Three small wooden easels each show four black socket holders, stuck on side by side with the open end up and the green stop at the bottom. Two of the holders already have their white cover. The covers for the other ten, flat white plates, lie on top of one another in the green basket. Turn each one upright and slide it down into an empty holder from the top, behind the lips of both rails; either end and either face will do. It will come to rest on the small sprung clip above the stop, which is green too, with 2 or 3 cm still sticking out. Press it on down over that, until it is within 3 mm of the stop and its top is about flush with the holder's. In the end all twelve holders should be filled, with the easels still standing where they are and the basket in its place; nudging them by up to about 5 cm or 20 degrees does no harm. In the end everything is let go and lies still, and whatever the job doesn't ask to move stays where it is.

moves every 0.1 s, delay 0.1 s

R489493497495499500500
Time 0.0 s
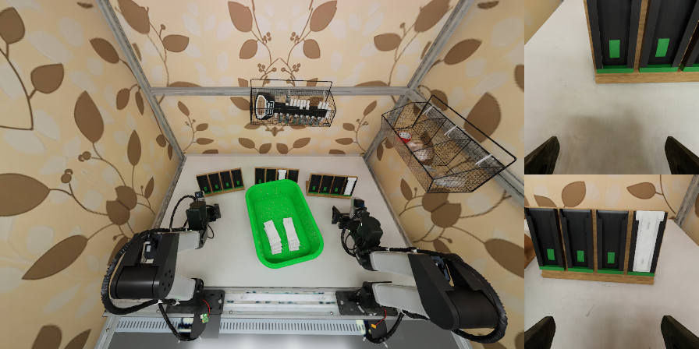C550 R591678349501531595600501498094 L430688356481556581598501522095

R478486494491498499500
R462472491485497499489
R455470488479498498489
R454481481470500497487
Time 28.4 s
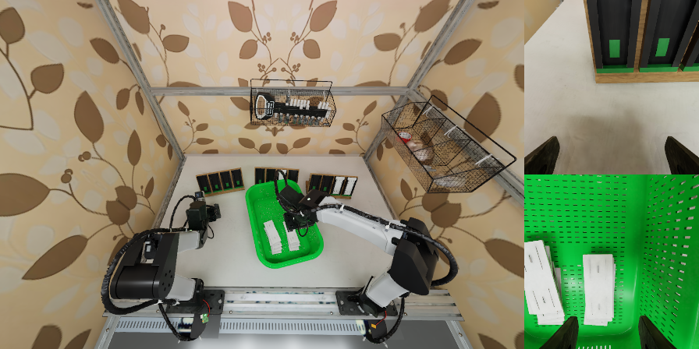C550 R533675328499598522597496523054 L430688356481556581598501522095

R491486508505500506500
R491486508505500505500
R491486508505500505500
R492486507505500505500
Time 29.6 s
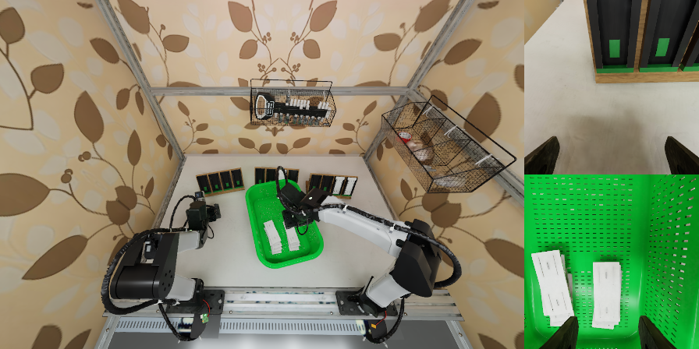C550 R530672330494596526597500523054 L430689356481556581598501522095

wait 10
R499509503
R498517508
R495529513
R494537516
R494542517499499499500
R496533515
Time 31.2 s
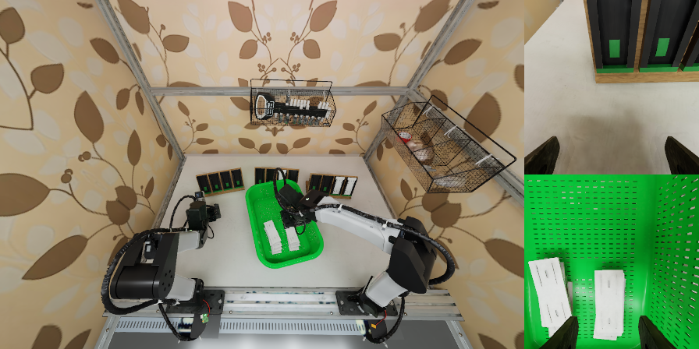C550 R529677333494596527597500523054 L430689356481556581598501522095

R496527512
R496524510
R498526507
R499527505
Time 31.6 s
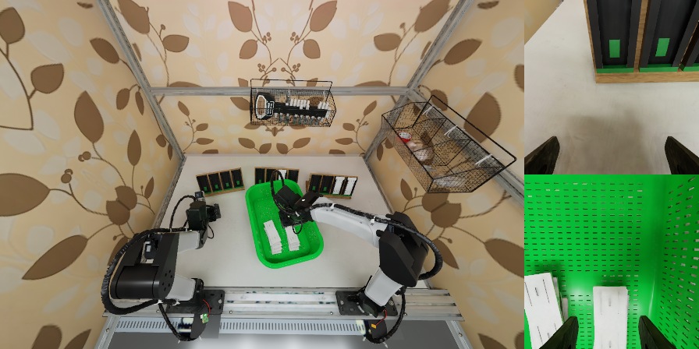C550 R528682336493596528597500523054 L430689356481556581598501522095

R500525504
R500520504
R501520503
R501521502
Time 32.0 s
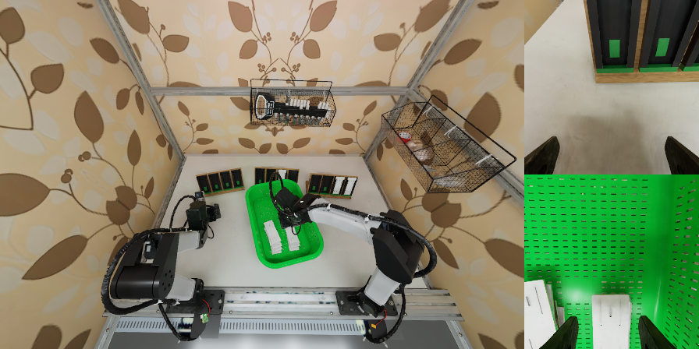C550 R527686336493596528597501523054 L430689356481556581598501522095

R501523501
R502522501497499498500
R502519501498499498500
R502516501
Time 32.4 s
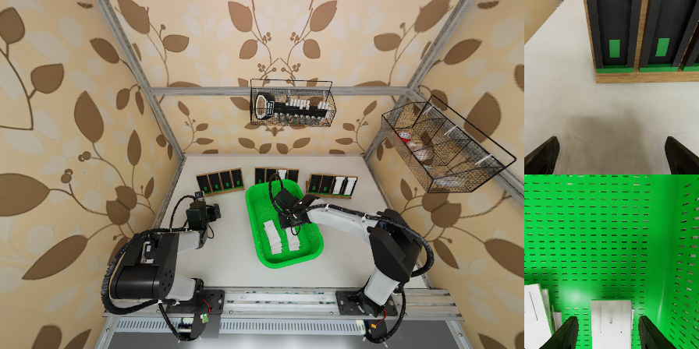C550 R527688337493596528597501523054 L430689356481556581598501522095

R502515501
R502514501
R503514500
R503512500
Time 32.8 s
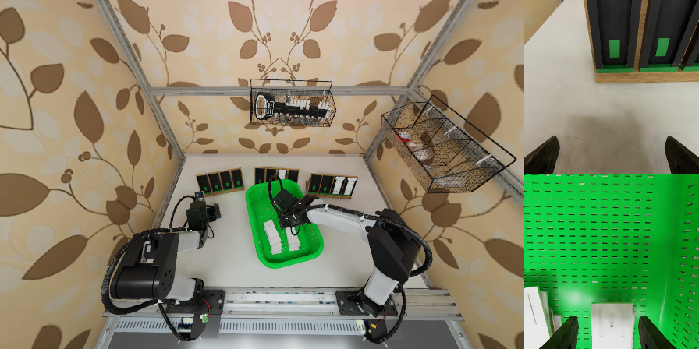C550 R527689337493596528597500523054 L430689356481556581598501522095

R502508500
R500503501
hold
hold
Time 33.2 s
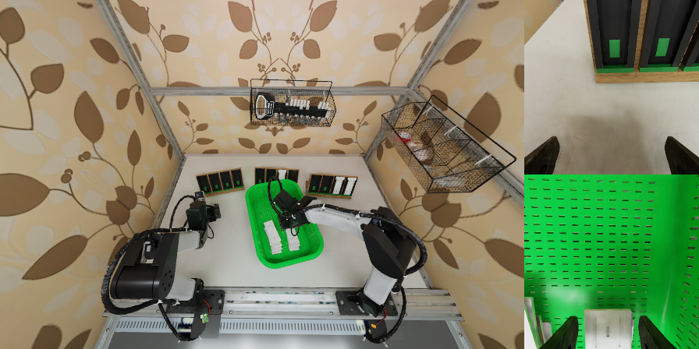C550 R528692337494596527597499524054 L430689356481556581598501522095

hold
hold
R500500499499500500480
R500500499500500500480
R500500500500500500488
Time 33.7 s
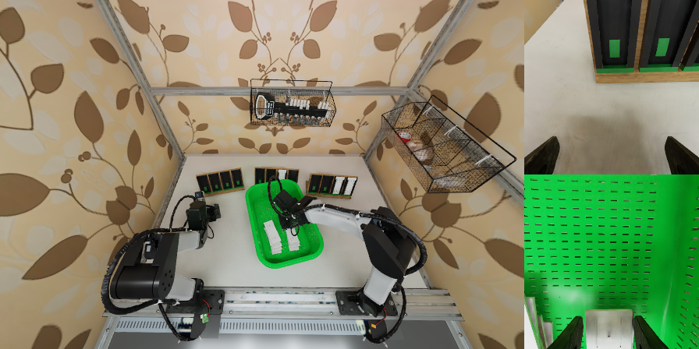C550 R528692337494596527597500524042 L430689356481556581598501522095

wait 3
R500487500500500500507
R500473500
R501454501501501500500
R501438502503501501500
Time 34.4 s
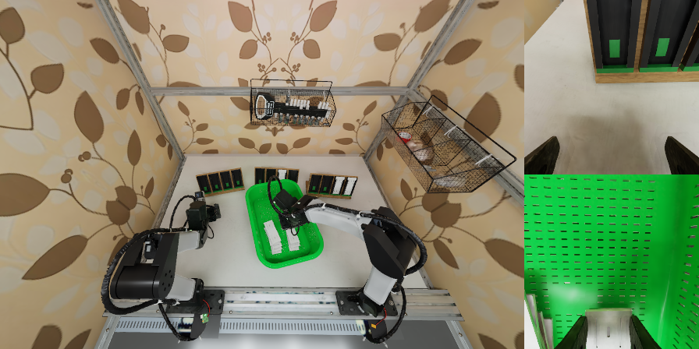C550 R528690337495597525597499524038 L430689356481556581598501522095

R508426503506502502500
R515420503509504501500
R532429509514507500500
R545440516519509499500
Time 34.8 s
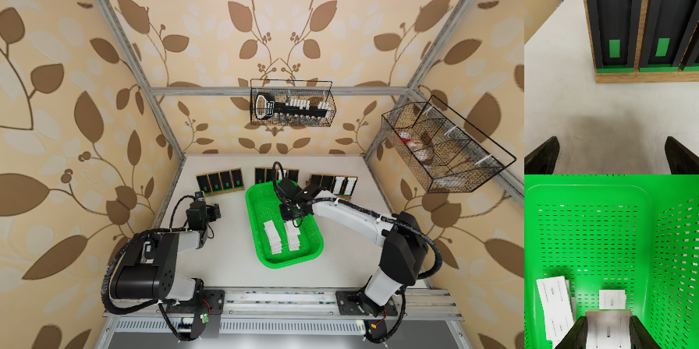C550 R527671339492595531597501523038 L430689356481556581598501522095

R553456519520510499500
R552468520521510498500
R539476520519507499500
R535477524521506500500
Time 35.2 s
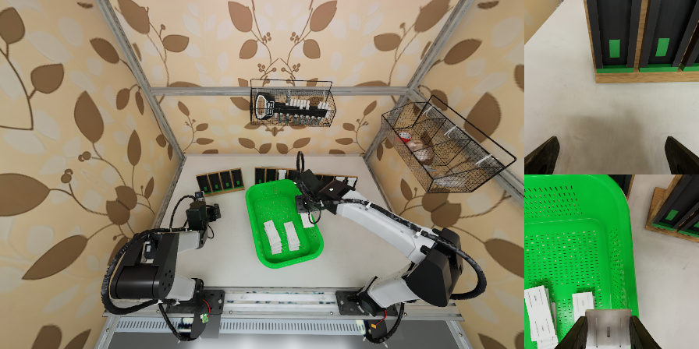C550 R543660343496589545599498513038 L430689356481556581598501522095

R535476527523507501500
R532475525522506501500
R533472527524507502500
R533471529526507502500
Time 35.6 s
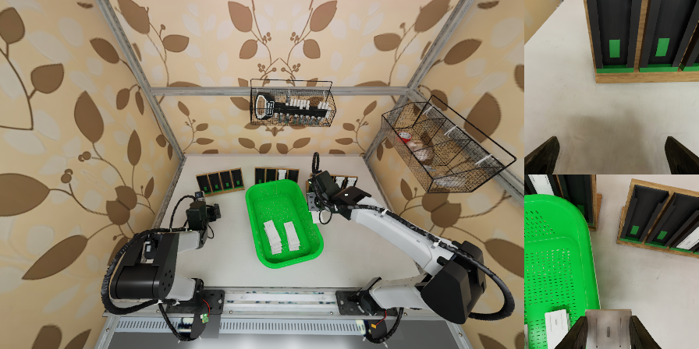C550 R554659348500582557600496506038 L430689356481556581598501522095

R532474527524506502500
R530472527524506502500
R526470526523505502500
R524470524522505502500
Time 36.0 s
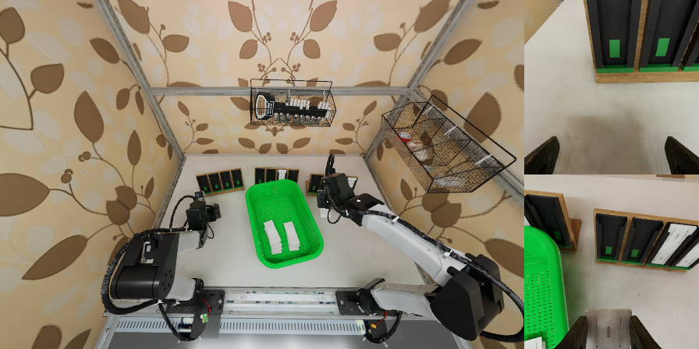C550 R565658353503573569600496499038 L430689356481556581598501522095

R520471521520505502500
R513472517518503502500
R510473514516503502500
R510474513515503502500
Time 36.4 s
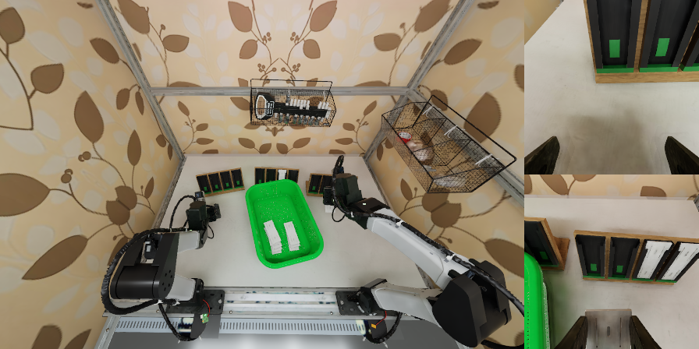C550 R571657358506565576600497495038 L430689356481556581598501522095

R510475512514503502500
R510476511514503502500
R509476509513502502500
R508476509513502502500
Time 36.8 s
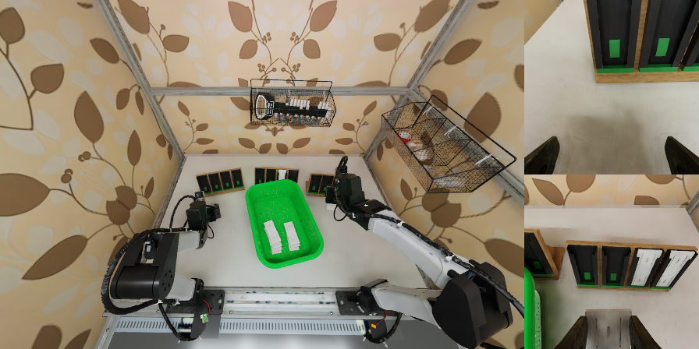C550 R574656360508561579600497493038 L430689356481556581598501522095

R508475509513502502500
R504476508512501502500
R502477506510501502500
R500478505510500502500
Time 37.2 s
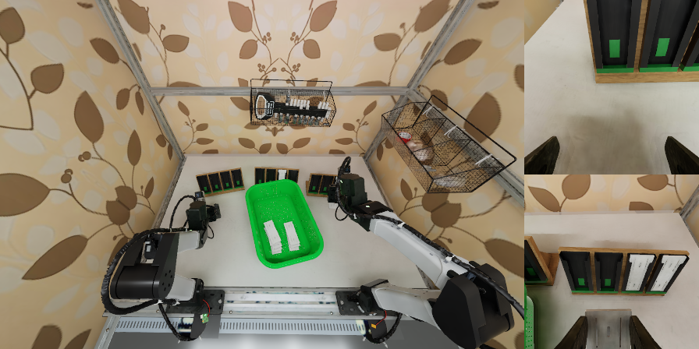C550 R577655361509558581600497491038 L430689356481556581598501522095

R500478505509500502500
R500479504509501502500
R499479504509501503500
R499481504508501502500
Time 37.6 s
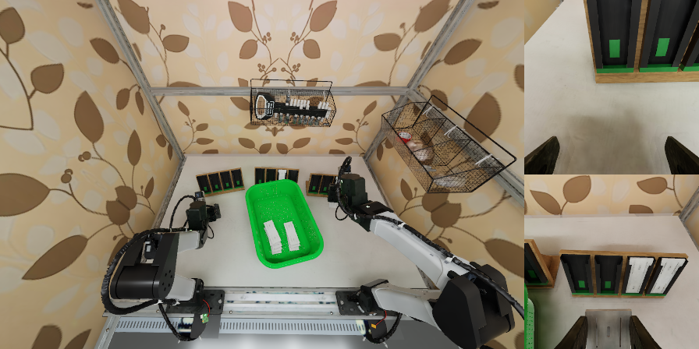C550 R577654362509556582600498491038 L430689356481556581598501522095

R500488503505501502500
R500496501
hold
hold
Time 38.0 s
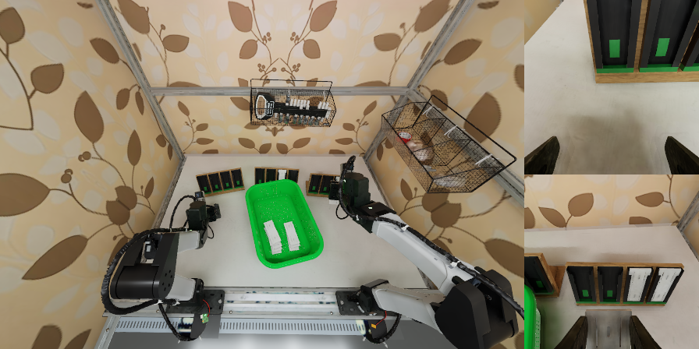C550 R577650362508551585600500491038 L430689356481556581598501522095

hold
R502494511505500499500
R504489521509501499500
R505483534515500498500
R505482542517500497500
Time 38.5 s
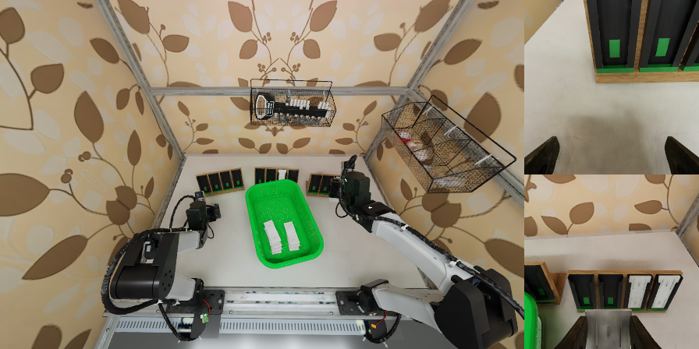C550 R577647365508546588600501490038 L430689356481556581598501522095

R503483536515500497500
R502477538518499497500
R502470541521499497500
R502471537519499498500
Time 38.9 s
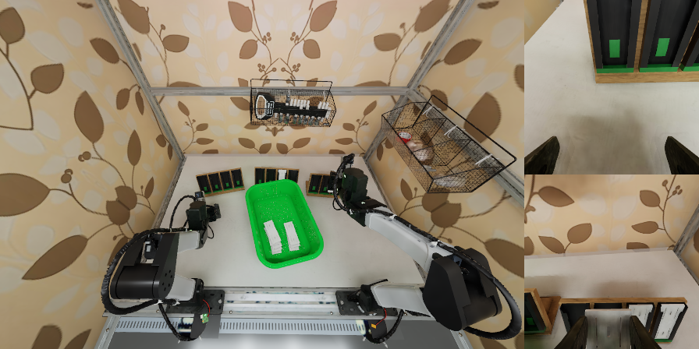C550 R579645375510534593599500489038 L430689356481556581598501522095

R501471537519498498500
R499468535520497498500
R499469534519497498500
R498481527515497498500
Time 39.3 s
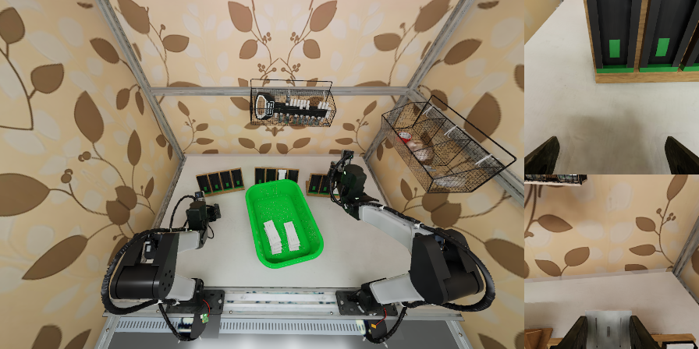C550 R581642385512520597599500488038 L430689356481556581598501522095

R497490519511497499500
R497495514509497499500
R497498511507498499500
R497502508504498499500
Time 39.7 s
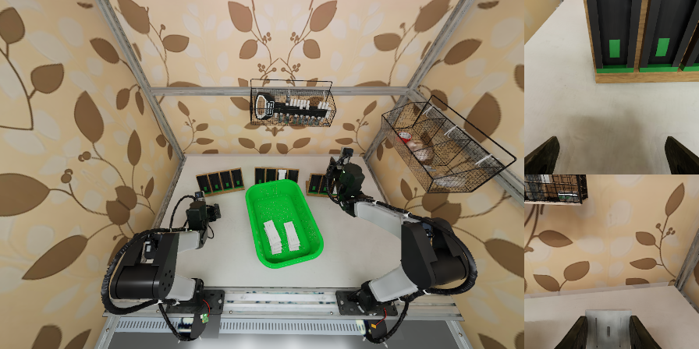C550 R581640390512510599599500488038 L430689356481556581598501522095

R498507506502498499500
R498511505
R498515504
R498516504
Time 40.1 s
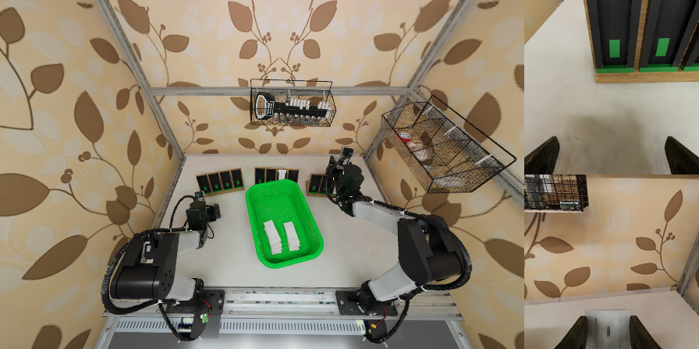C550 R581640391512507599599501488038 L430689356481556581598501522095

R498513504
R498509504
R498508503
R498508503
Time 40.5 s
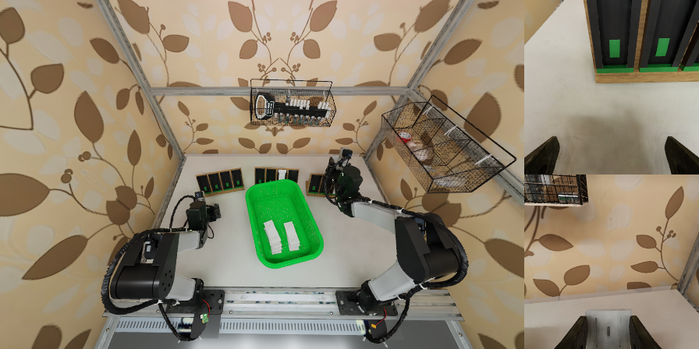C550 R581641391512506599599501488038 L430689356481556581598501522095

R498509503499498498500
R498509503498498498500
R499506502
R499502501
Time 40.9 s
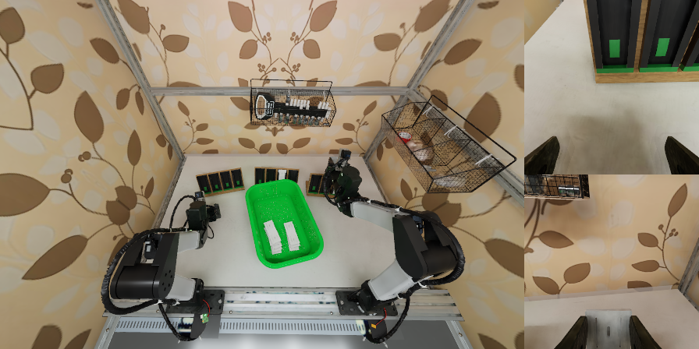C550 R581643392511507599599500489038 L430689356481556581598501522095

hold
hold
hold
R500503501
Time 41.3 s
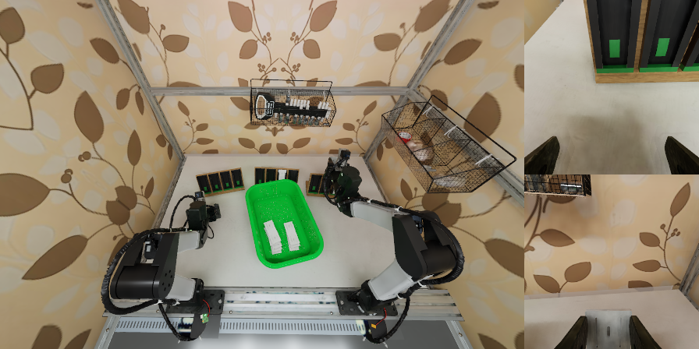C550 R580643392510508599599499490038 L430689356481556581598501522095

R500508501
R501512502
R501514502
R501514500
R501513498
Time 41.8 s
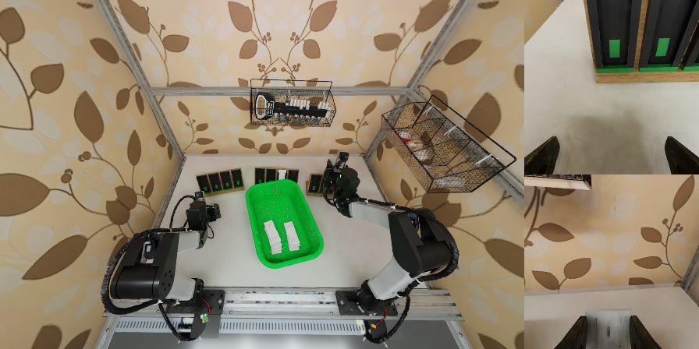C550 R580647392510508599600499490038 L430689356481556581598501522095

R500520494
R500526491
R500520492
R500515493
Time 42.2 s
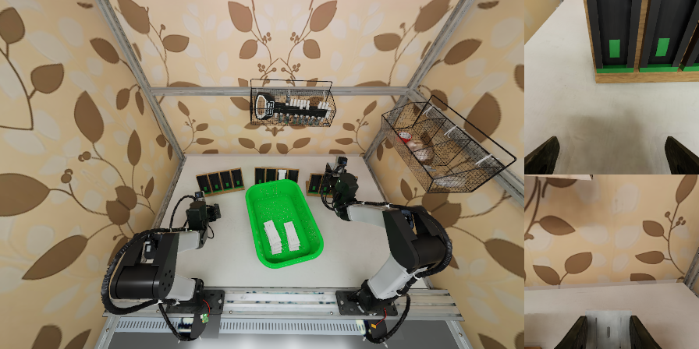C550 R580652391509508599600500491038 L430689356481556581598501522095

R500516494
R500518494
R501517494
R501517495
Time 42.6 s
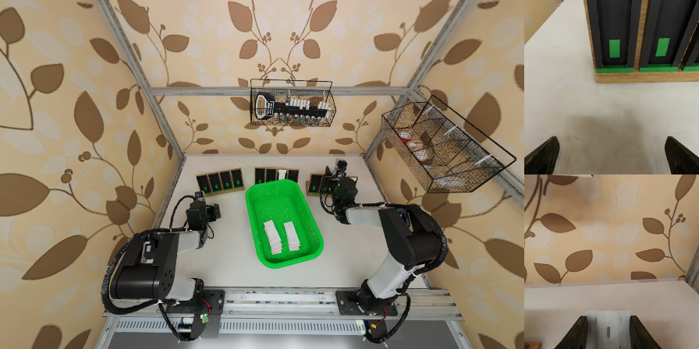C550 R580655389508506599600500492038 L430689356481556581598501522095

R501515496
R501514496
R501516495498502500500
R501518495497502500500
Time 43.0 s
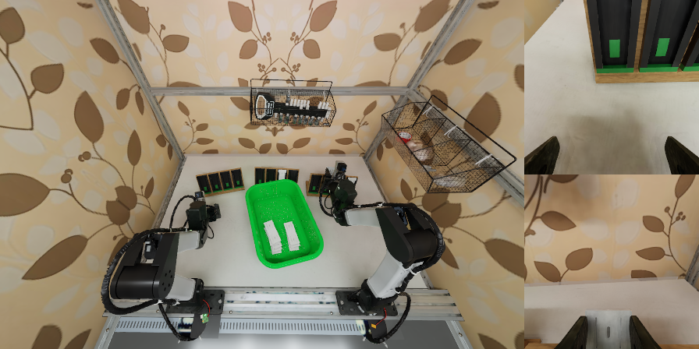C550 R580657388508505600600500492038 L430689356481556581598501522095

R501516495497502500500
R501512497497502500500
R501511497497502500500
R501510498497502500500
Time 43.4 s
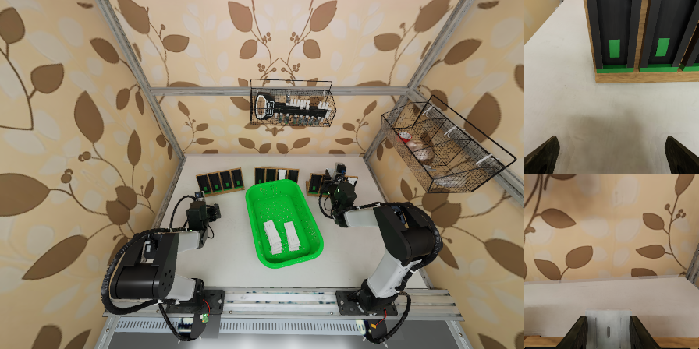C550 R580659388508505600600500492038 L430689356481556581598501522095

R501510498497502500500
R501510498497502500500
R501510498497502500500
R501508498497502500500
R501506499
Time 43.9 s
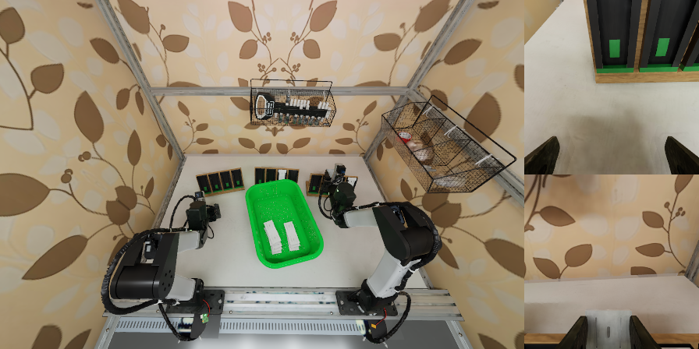C550 R580660387509506599600500491038 L430689356481556581598501522095

R501505499
R501505500
R501505500
R501504500
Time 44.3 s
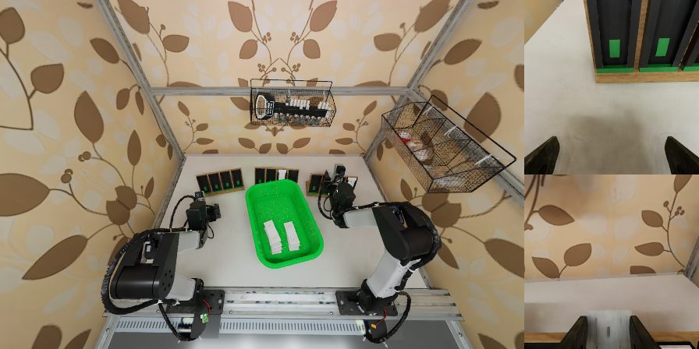C550 R580660387509506599600500491038 L430689356481556581598501522095

R501504500
R501504500
R501504500
R501504500
R501504500
R501503500
R501503500
R501503500
R501503500
R500503500499500499516
R500503500499500499516
R499498500501499499510
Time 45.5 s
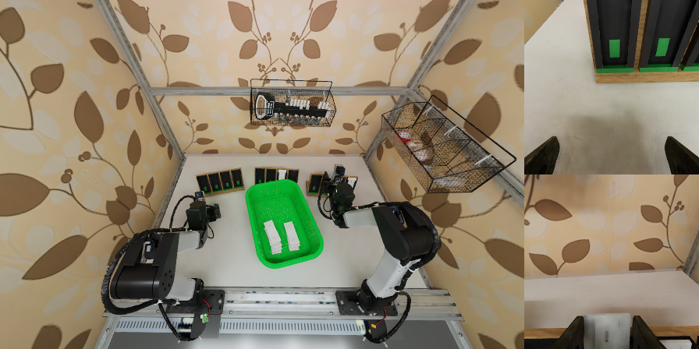C550 R580662387511509599599500489048 L430689356481556581598501522095

R497491501504498500500
R497492501504498500500
R497492501504498500500
R497478503496498501500
R497464504488498502500
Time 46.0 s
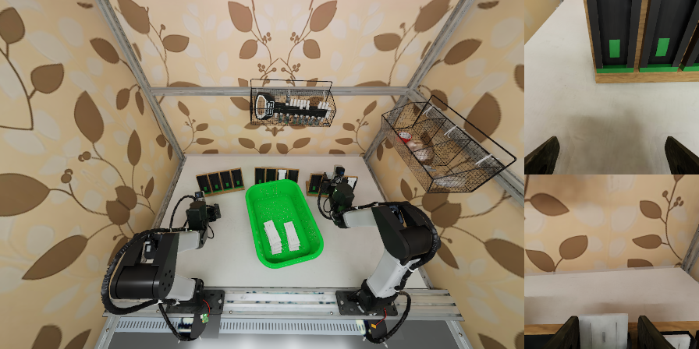C550 R581663387511511599599499489053 L430689356481556581598501522095

R497460505482499503500
R497458504482499504500
R498478500486499504471
R499500496488499503471
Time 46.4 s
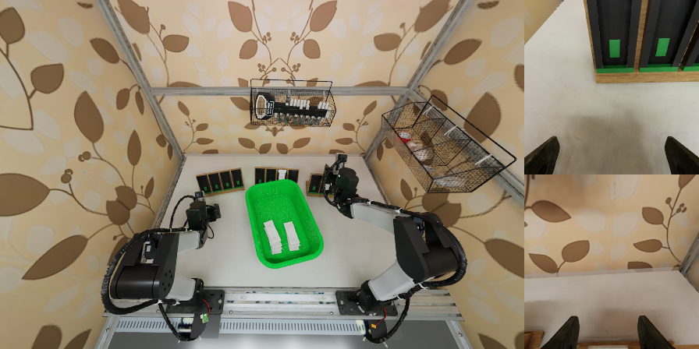C550 R580651389511523597599498489046 L430689356481556581598501522095

R500506495492500502484
R501495498498500503500
R500486500502500503500
R500482502505500504500
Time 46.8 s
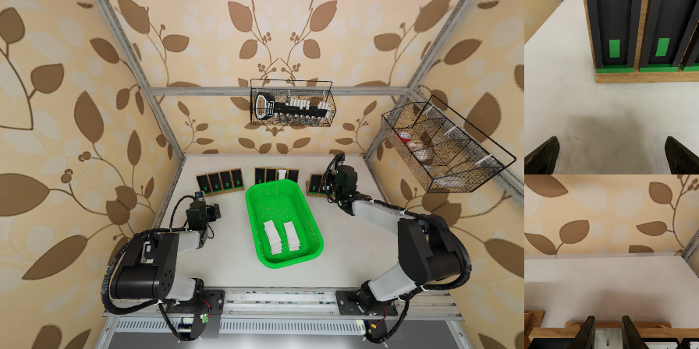C550 R579656388510535593599496491024 L430689356481556581598501522095

R501490508506500503500
R501499513506500503500
R501507511506500502500
R499517508504500501500
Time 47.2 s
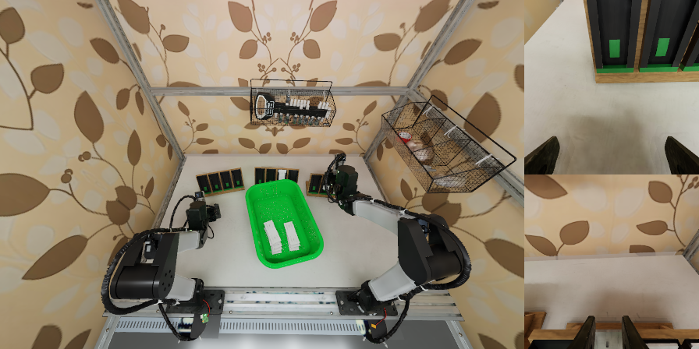C550 R580657388510534594600498490024 L430689356481556581598501522095

R498521501503500501500
R498522496
R498518496
R498521495
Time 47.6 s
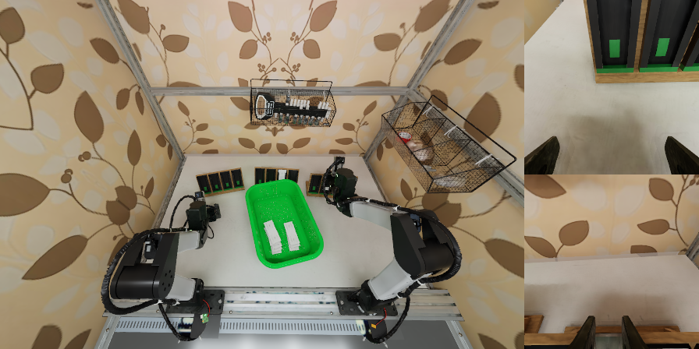C550 R580660389509531595600500490024 L430689356481556581598501522095

R499526494
R499529492
R499529493497500499500
R499525494
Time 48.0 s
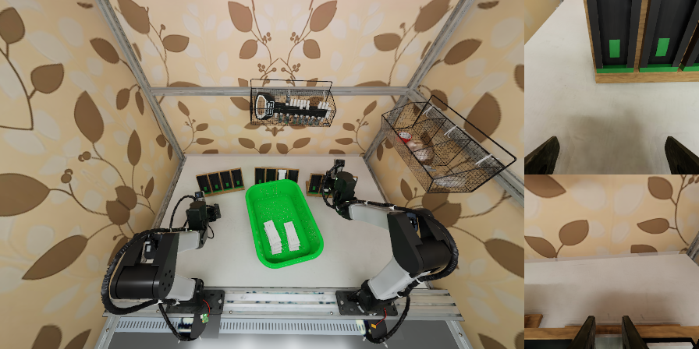C550 R580663388509529595600500490024 L430689356481556581598501522095

R499521495
R498521494
R498523493
R498524493497500499500
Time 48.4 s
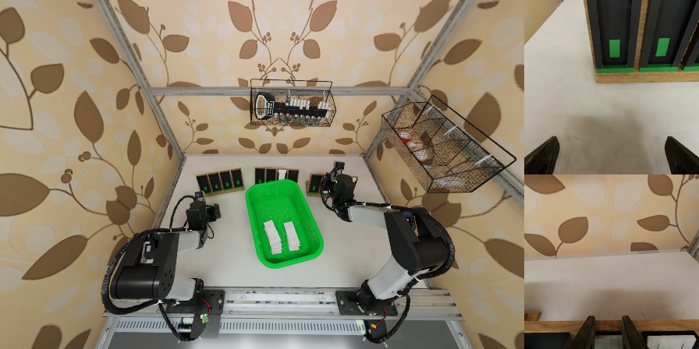C550 R580664388509528596600501490024 L430689356481556581598501522095

R498523494496500499500
R498523494495500498500
R498524494495500498500
R498524494495500498500
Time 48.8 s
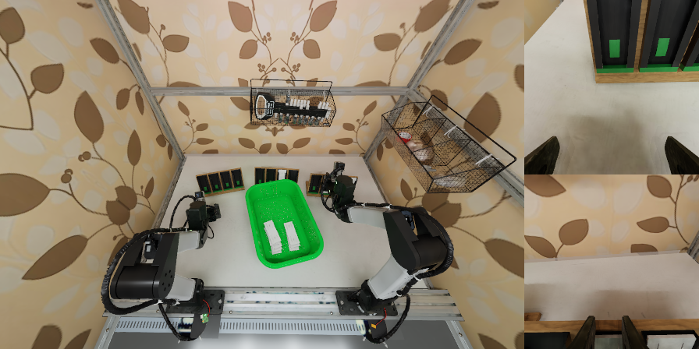C550 R580664387509526596600501490024 L430689356481556581598501522095

R498524494495500498500
R498523494494500498500
R499523494493500498500
R499523494492500498500
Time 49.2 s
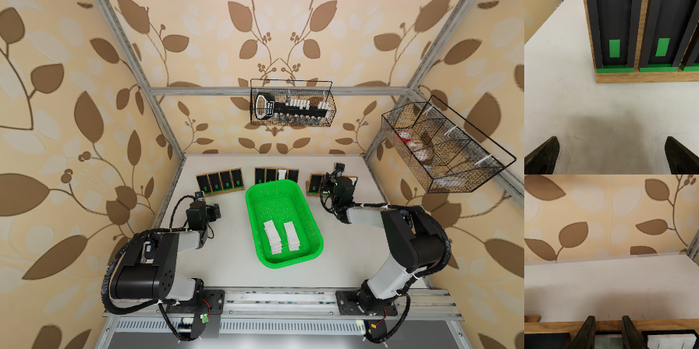C550 R580664387510524597599502489024 L430689356481556581598501522095

R498522494492499498500
R498522494491499498500
R498522494491499498500
R499510495491499498500
R499497497491499498500
R495478493489498498500
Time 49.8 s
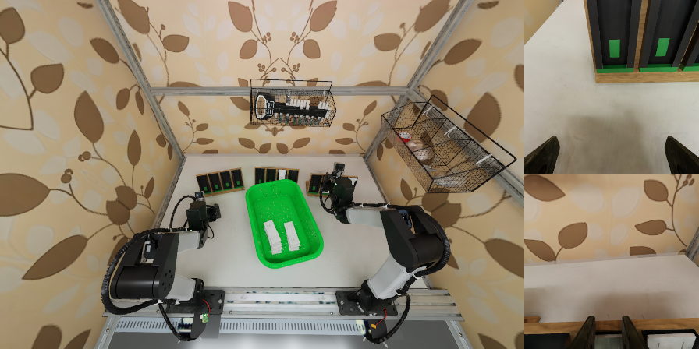C550 R580664387511524596599502489024 L430689356481556581598501522095

R491460489488497498500
R482459479487496499500
R475458473488495500500
R474461471490496501500
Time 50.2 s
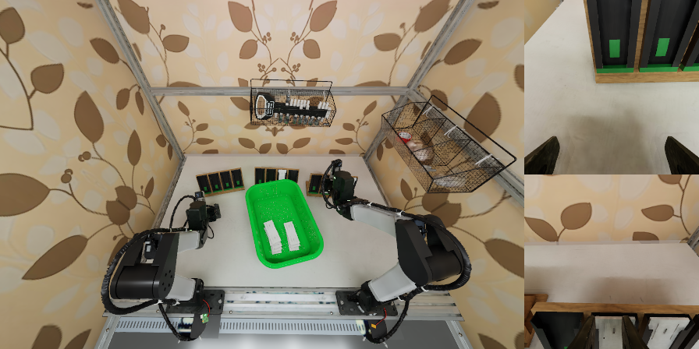C550 R576662382508542591600496493024 L430689356481556581598501522095

R476464470490497501500
R478464470490498501500
R479462472492499502500
R479459471493499502506
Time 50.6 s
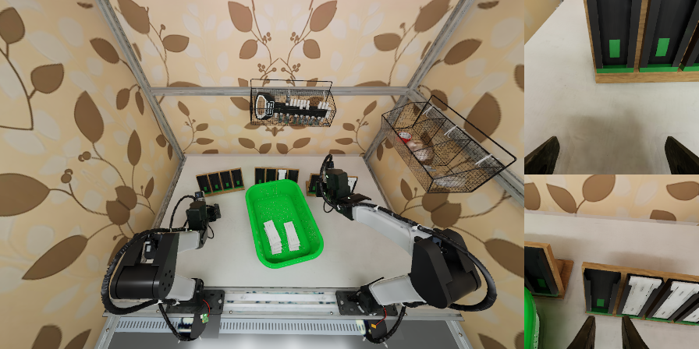C550 R566661371502559581600494502024 L430689356481556581598501522095

R479459470492500502506
R480460471493500502500
R479463470492500502507
R480467468491500502507
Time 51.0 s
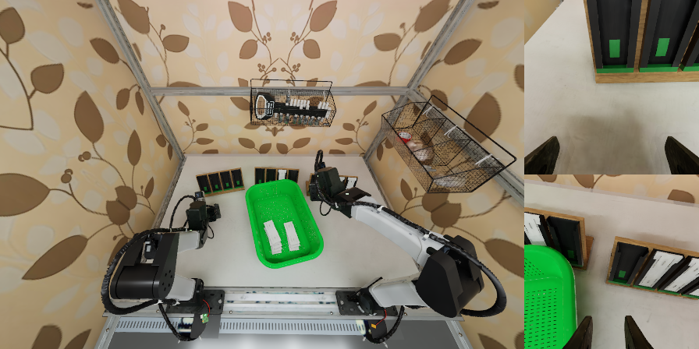C550 R556657361500571570599492508031 L430689356481556581598501522095

R481469470492500503500
R480475470491500503507
R479483469489500502507
R479488472489499502500
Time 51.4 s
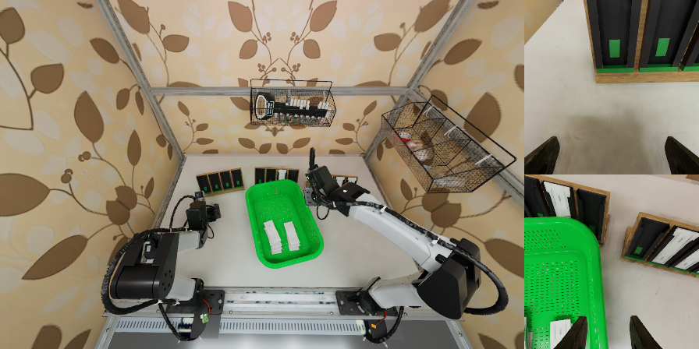C550 R549654350498580559599493513040 L430689356481556581598501522095

R477495472488499503507
R477500473488499504507
R475501474488498504500
R475507477489498505507
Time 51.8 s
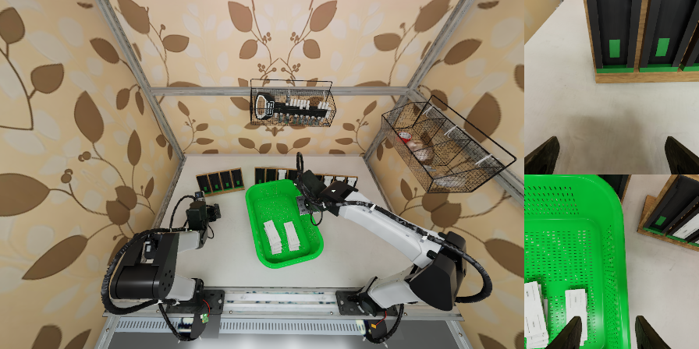C550 R542659340500589545598491518048 L430689356481556581598501522095

R477509481491499506507
R480509485493499506500
R483508488495500506500
R486509491496500505500
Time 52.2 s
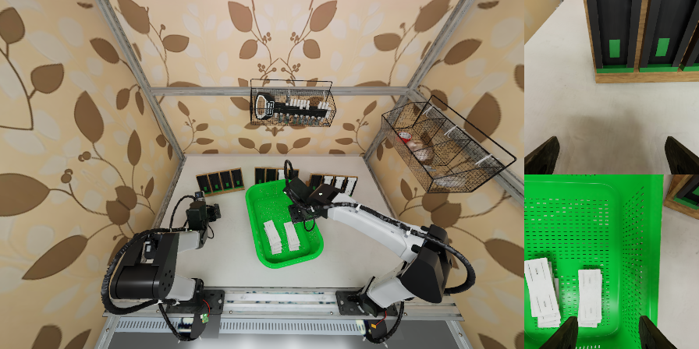C550 R536665333499595533597494522055 L430689356481556581598501522095

R488507495497500505500
R489503499499500506500
R489500501501500506500
R488498503502500507500
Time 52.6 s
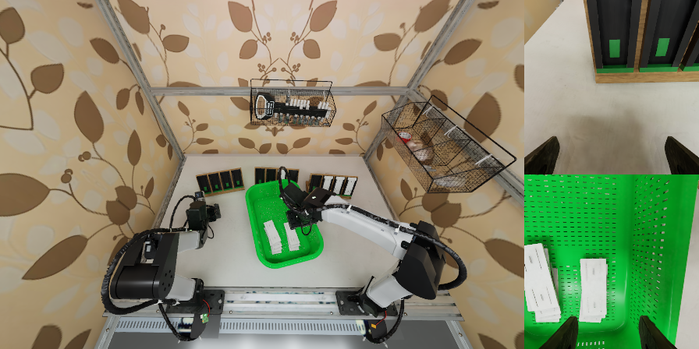C550 R535671329500597526597494523055 L430689356481556581598501522095

R487497504502500507500
R487497504502500507500
R488497504502500506500
R488496504502500506500
